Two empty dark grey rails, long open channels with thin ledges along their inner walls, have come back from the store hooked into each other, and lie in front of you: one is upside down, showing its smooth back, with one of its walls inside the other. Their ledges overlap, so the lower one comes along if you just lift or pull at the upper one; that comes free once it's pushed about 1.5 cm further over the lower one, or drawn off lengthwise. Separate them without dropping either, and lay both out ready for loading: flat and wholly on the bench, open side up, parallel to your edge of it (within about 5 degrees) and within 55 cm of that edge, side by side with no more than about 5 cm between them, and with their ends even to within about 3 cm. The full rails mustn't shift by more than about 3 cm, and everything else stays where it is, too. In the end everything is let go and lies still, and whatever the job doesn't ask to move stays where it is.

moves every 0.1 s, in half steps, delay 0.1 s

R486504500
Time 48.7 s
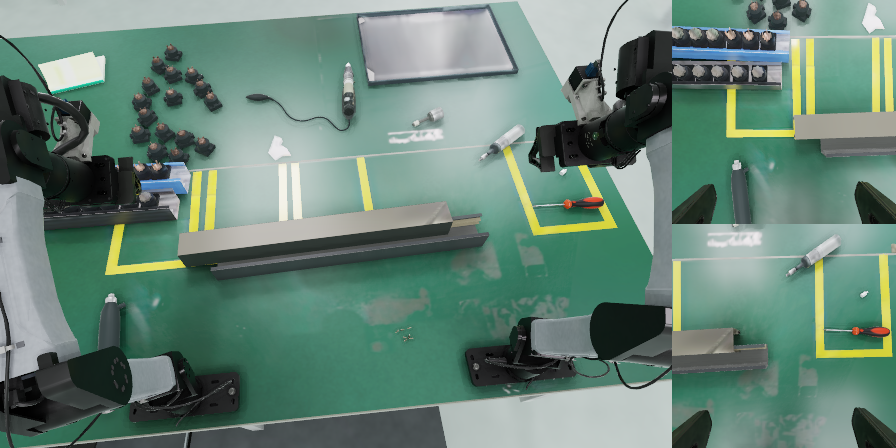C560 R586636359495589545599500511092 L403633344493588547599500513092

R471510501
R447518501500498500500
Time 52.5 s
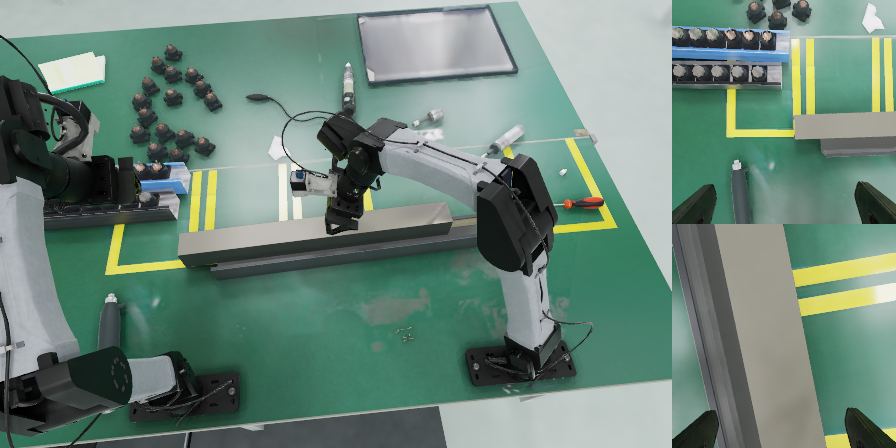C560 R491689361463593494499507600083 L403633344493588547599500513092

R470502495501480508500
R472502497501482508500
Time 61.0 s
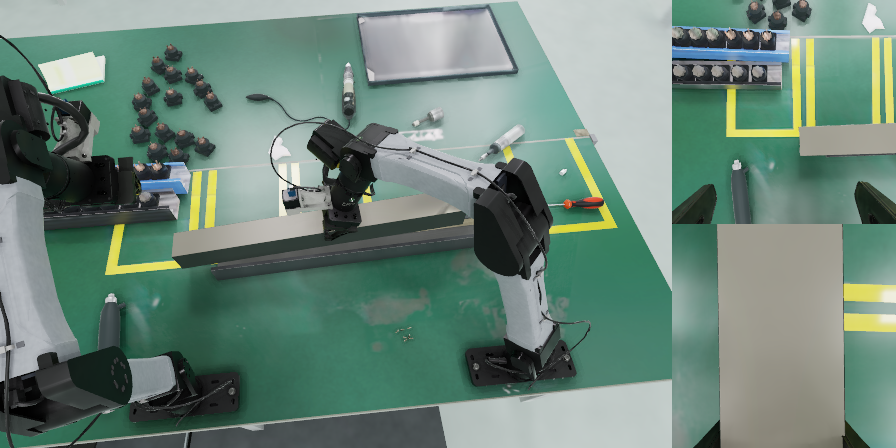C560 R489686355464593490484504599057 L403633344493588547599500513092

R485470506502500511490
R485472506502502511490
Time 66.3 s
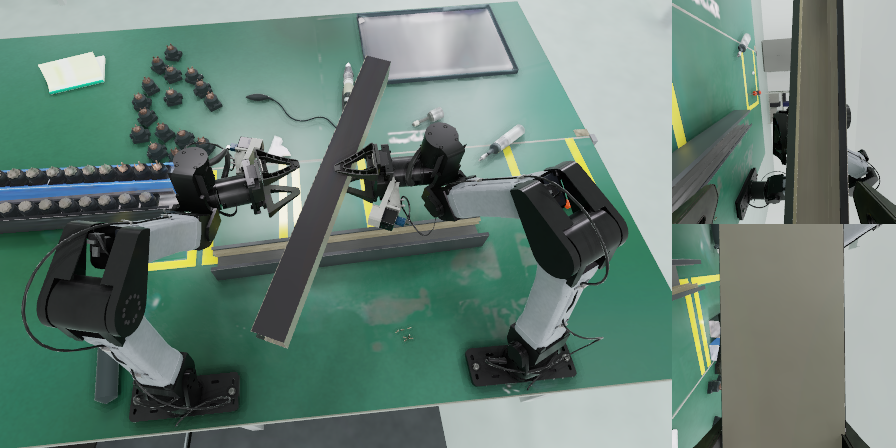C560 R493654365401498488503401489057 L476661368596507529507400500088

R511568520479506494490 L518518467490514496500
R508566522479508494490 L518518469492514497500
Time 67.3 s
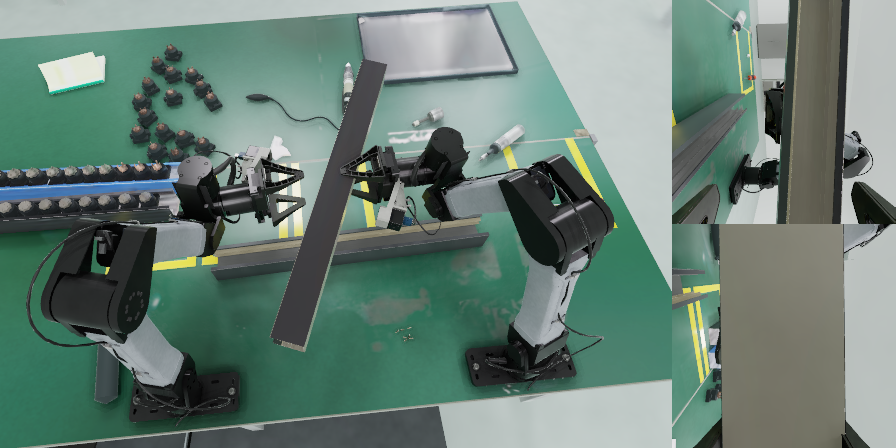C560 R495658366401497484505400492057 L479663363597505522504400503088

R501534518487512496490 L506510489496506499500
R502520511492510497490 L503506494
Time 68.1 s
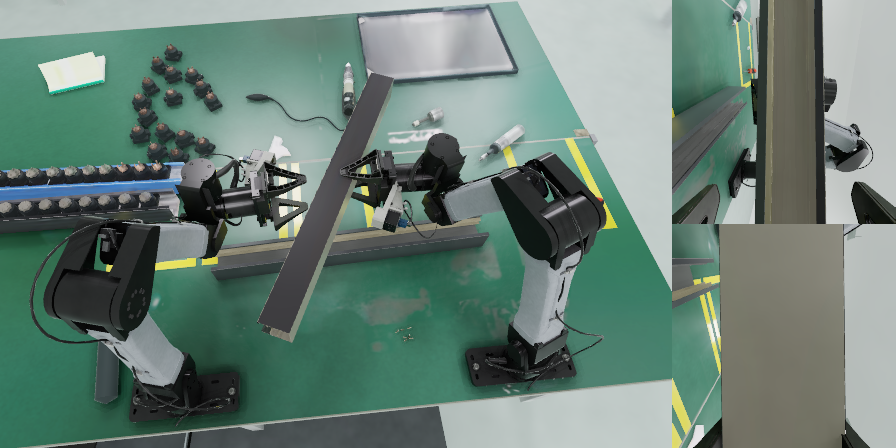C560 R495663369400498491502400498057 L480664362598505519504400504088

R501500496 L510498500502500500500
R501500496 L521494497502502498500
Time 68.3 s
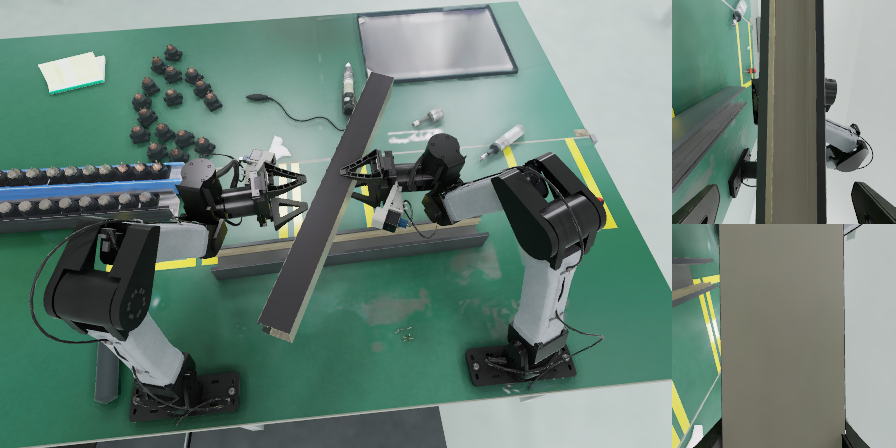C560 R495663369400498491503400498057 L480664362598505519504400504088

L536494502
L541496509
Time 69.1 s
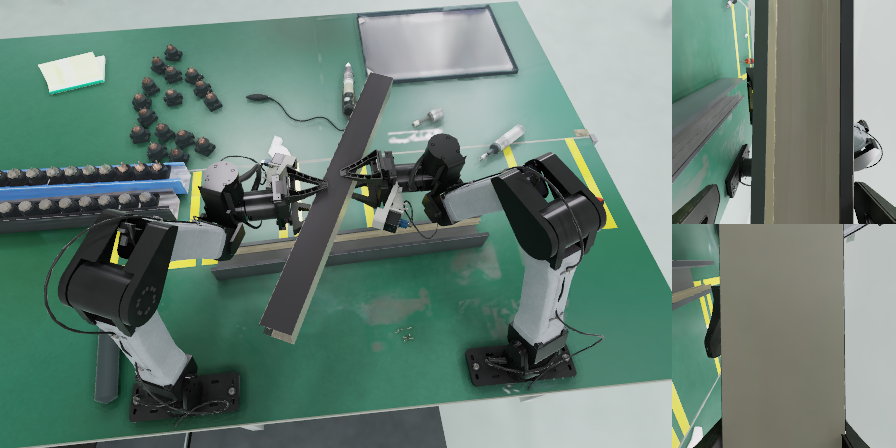C560 R496663368401498490502400498057 L490665360599505515504400505088

L518484525504492499500
L518484525504492499500
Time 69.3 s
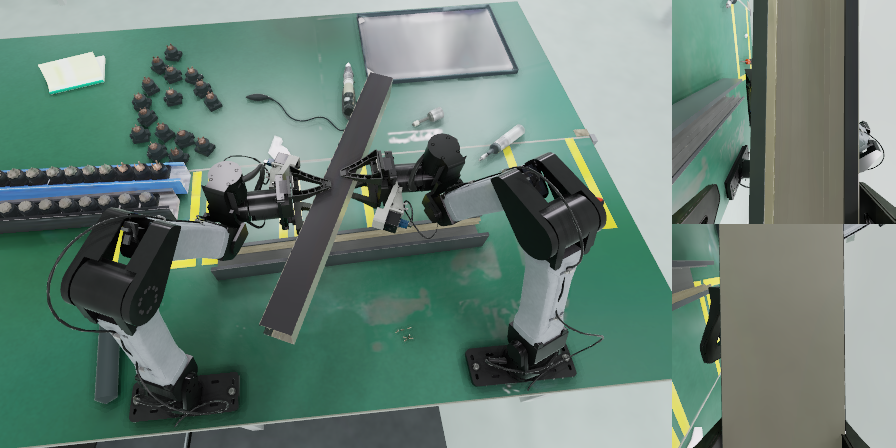C560 R496663368401498490502400498057 L492665360599505515504400505088

L512484524504492499500
L508484524504492499500
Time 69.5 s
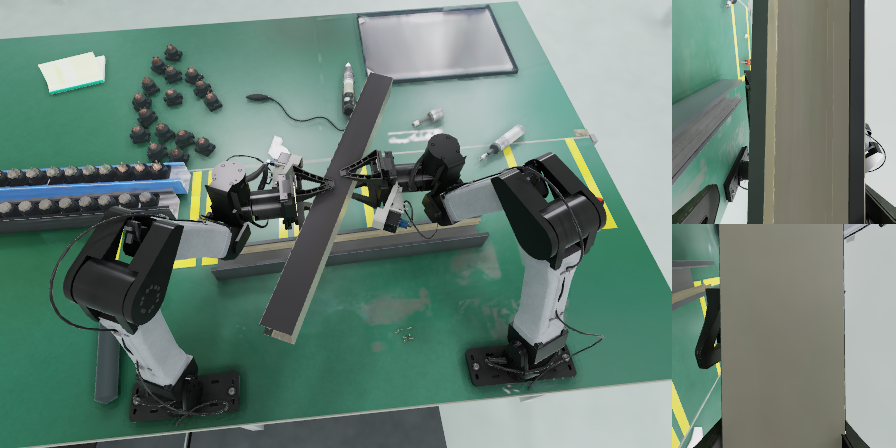C560 R496663368401498490502400498057 L493666360599505515504400505088

L502482523506492499500
L502482523506494499484
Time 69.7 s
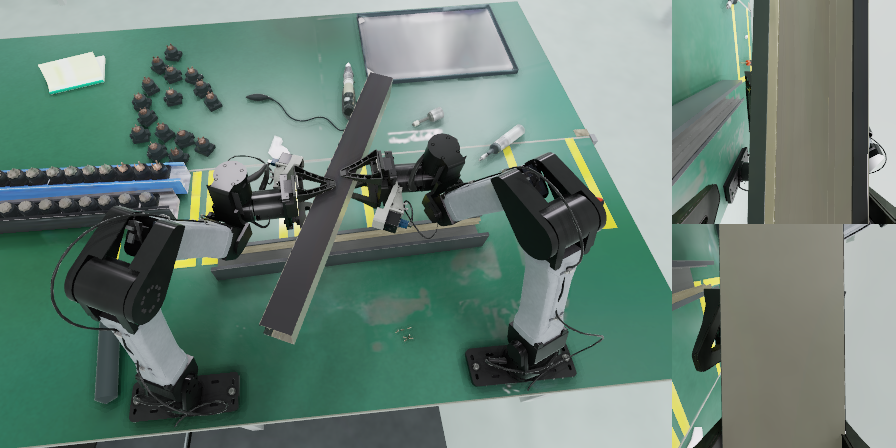C560 R496663368401498490502400498057 L493666360599505516504400505088

L503482521506494499484
L503482521506494499492
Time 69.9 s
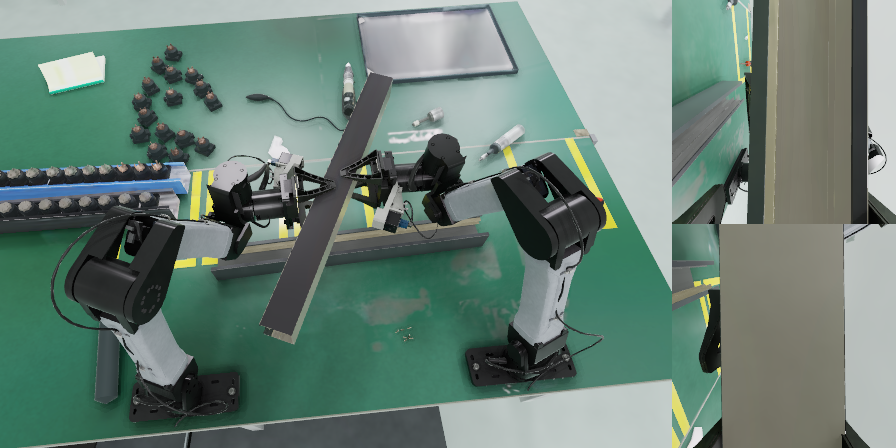C560 R496663368401498490502400498057 L493665361599505516504400505073

L502488514504496499500
L501494508
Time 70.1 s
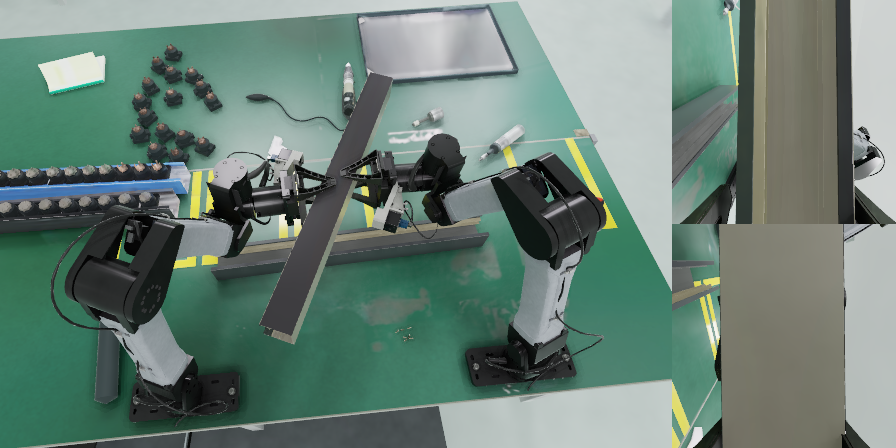C560 R496663368401498490502400498057 L493664362598504518504400503073

L499498504
L500500502500498500460
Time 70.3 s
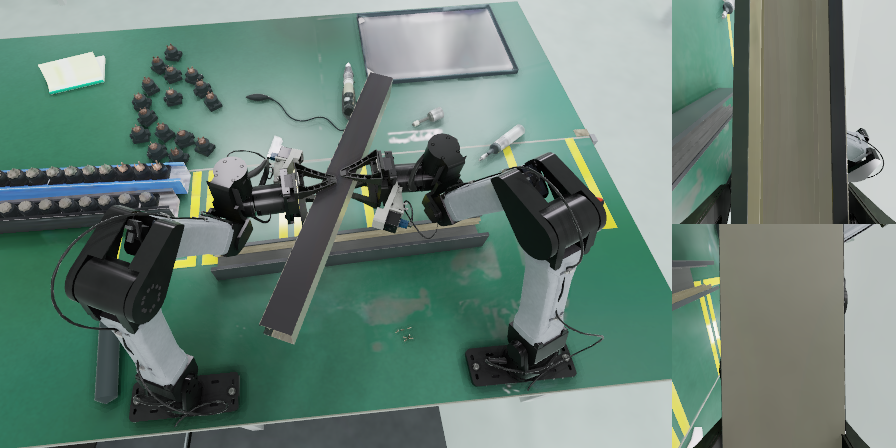C560 R496663368401498490502400498057 L493664363598504518503400503073

L500498502500500500460
L500498502500500500460
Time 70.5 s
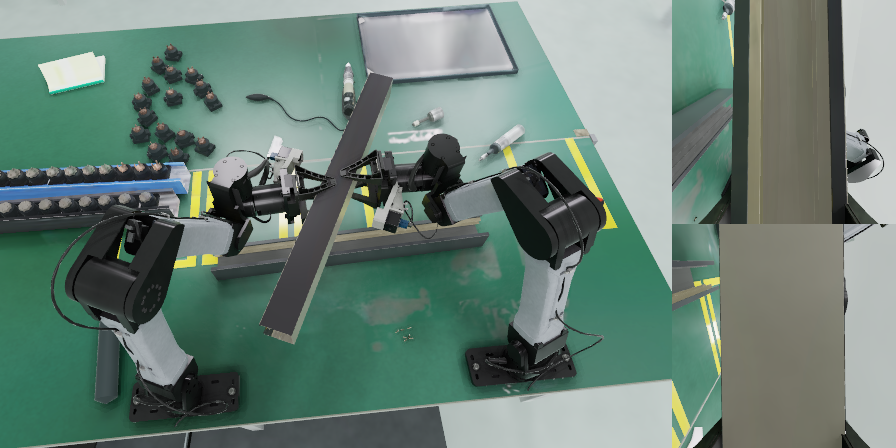C560 R496663368401498490502400498057 L493664363598504518503400503057

L500500502500500500460
L500500500500500500460
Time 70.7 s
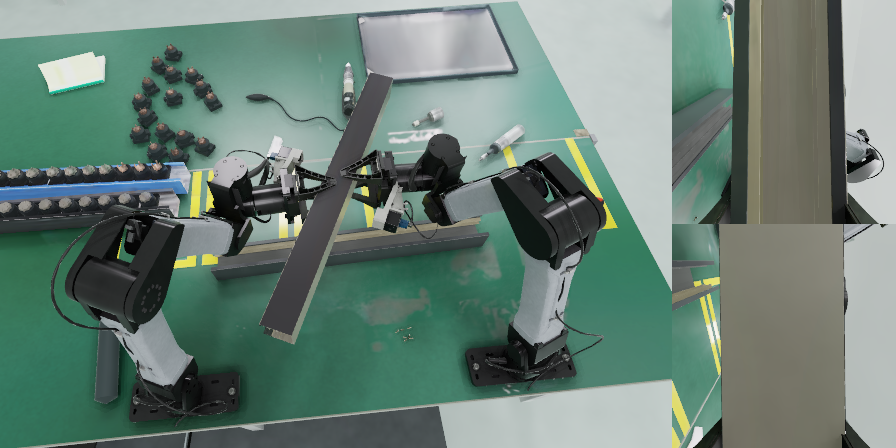C560 R496663368401498490502400498057 L493664363598504518503400503057

hold
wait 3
R498504500500500500535 L500496500
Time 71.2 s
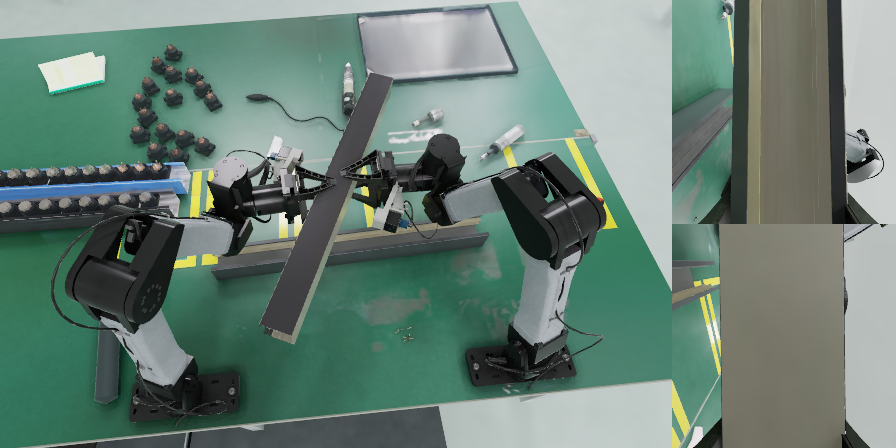C560 R496663368401498490503400498060 L493664363598504518504400503058

R498508500500500500535 L500494500
R510510502498500498528 L500492500
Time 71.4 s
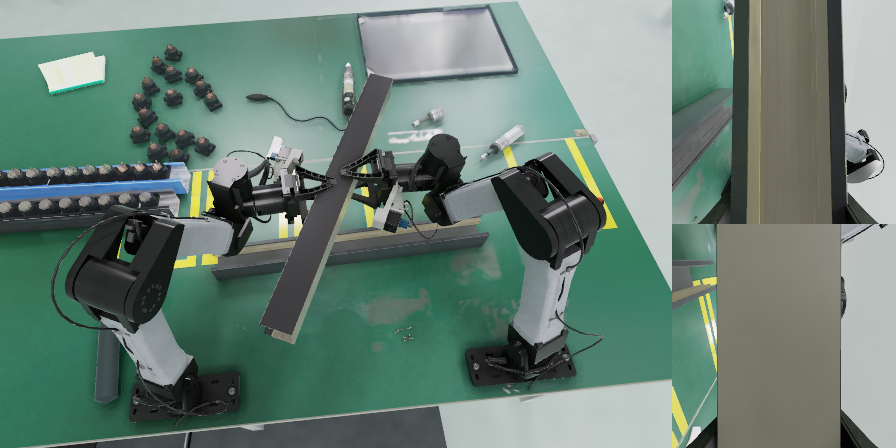C560 R496662368401497490504400496090 L493666363598506519505400507058

R520514503 L500476500509500497490
R548516504 L498472498511500496490
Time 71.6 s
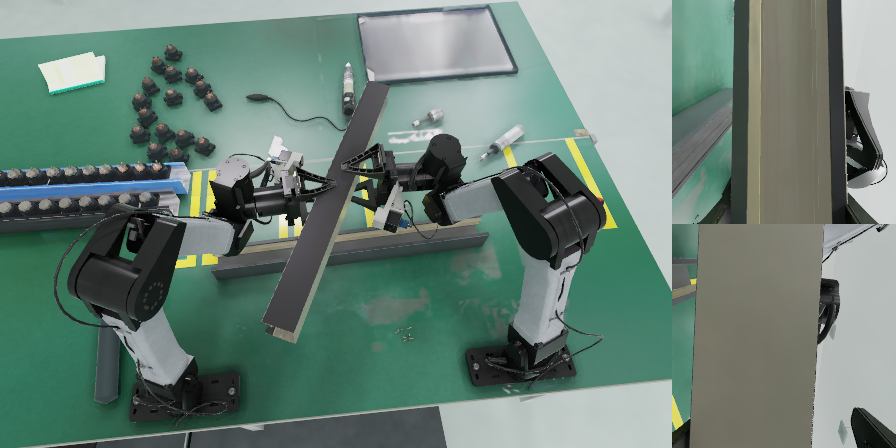C560 R496662369401497490504400496091 L493666364598506519505400508058

R572516504 L498472498511502496490
R562514496496496497500 L501472496511502496490
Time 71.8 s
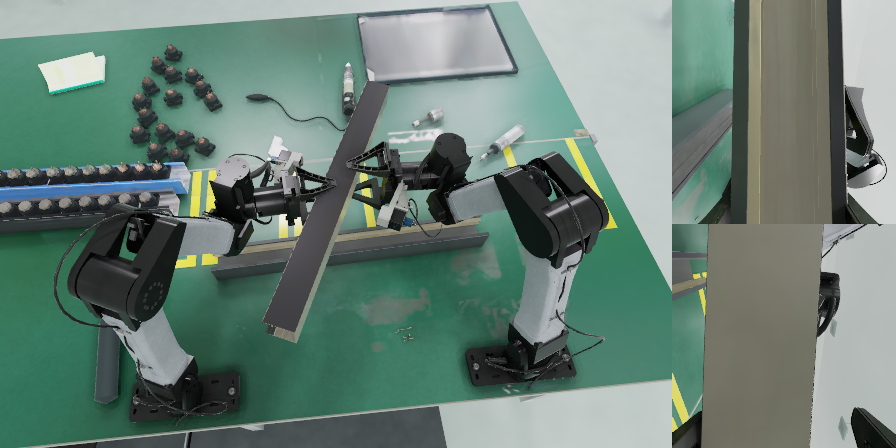C560 R503663371400497493503400496091 L493666364598506520505400508058

R558490496490496498500 L501472496511502496490
R558472496486498498500 L499474496509502495490
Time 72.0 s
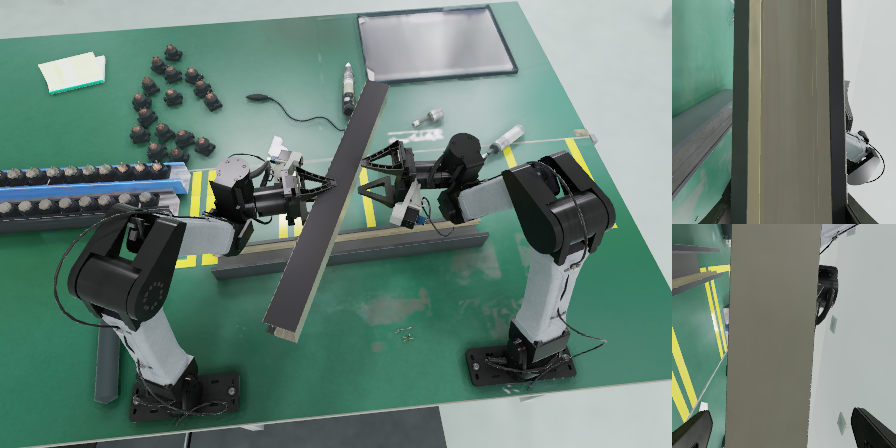C560 R508663372400497493503400497091 L493666364598506520504400506058

R562464503484500497500 L499478496507502497490
R555454513474506498500 L497484495506502501490
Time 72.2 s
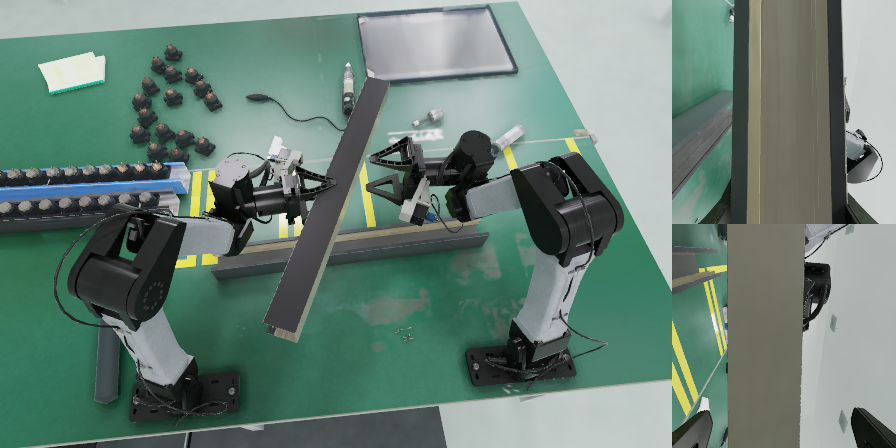C560 R512659373400496495504400497091 L493665364598505520504400505058

R543454524462510496500 L495490495507504505490
R527460521466510496500 L492488497507504505490
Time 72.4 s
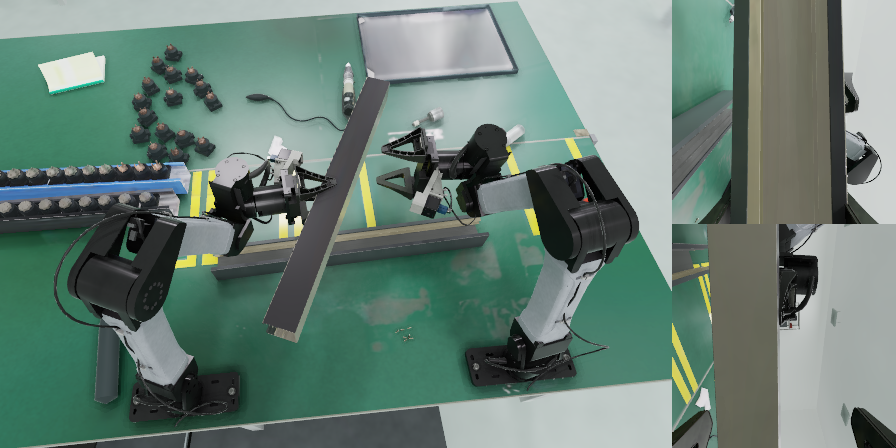C560 R516657375400498498502400508091 L493667364598507519506401509058

R523448530471514501500 L492480499518508511490
R525442543467520500500 L494472501524512516490
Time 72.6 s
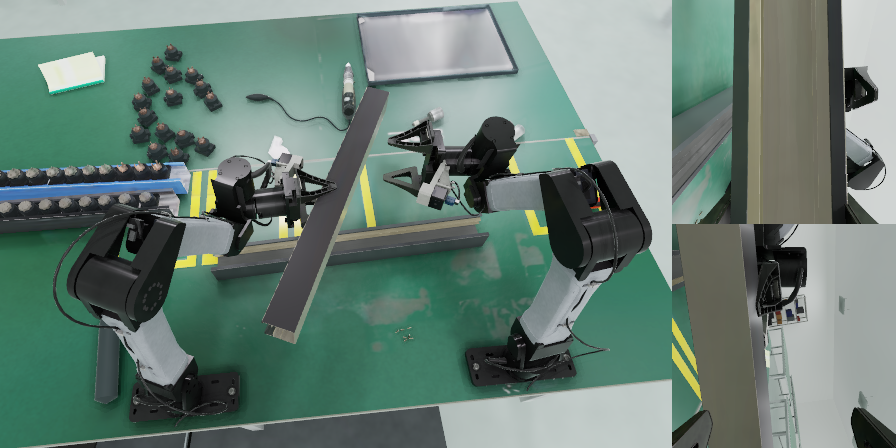C560 R518654376400498501502401515091 L493669363598512518510401512058

R529442554459528501500 L493466503533516520490
R531436556463532502500 L491458505541520519490
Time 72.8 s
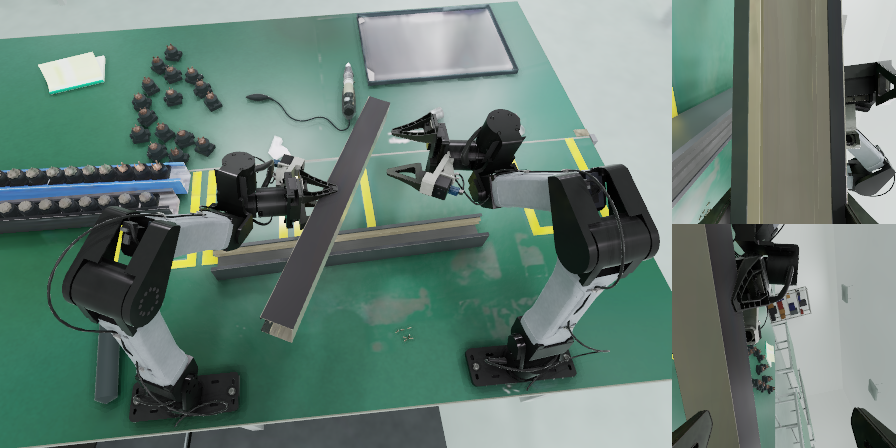C560 R521651380400500507502404528091 L493671363597520515518403515058

R531440556463532504500 L491456505546524518490
R533446556461532503500 L491456505548528516490
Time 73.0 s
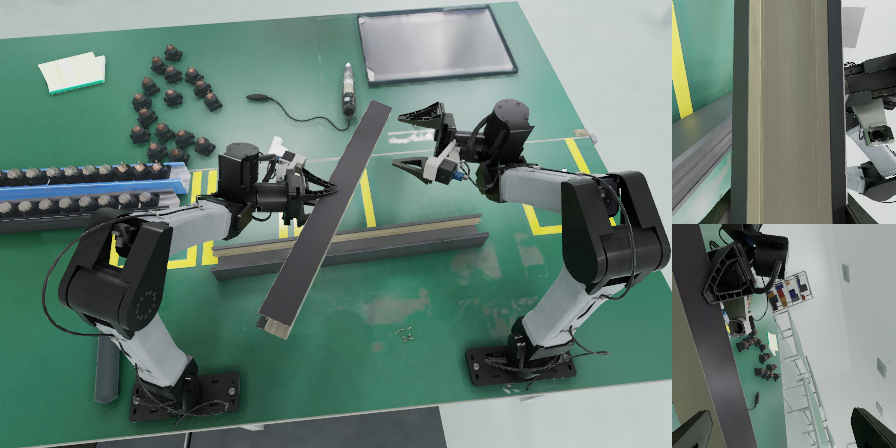C560 R523647383401500515505407537091 L492671364595528512526404512058

R535452555459534503500 L495456505550530515490
R536452551461534503500 L497460508550532515490
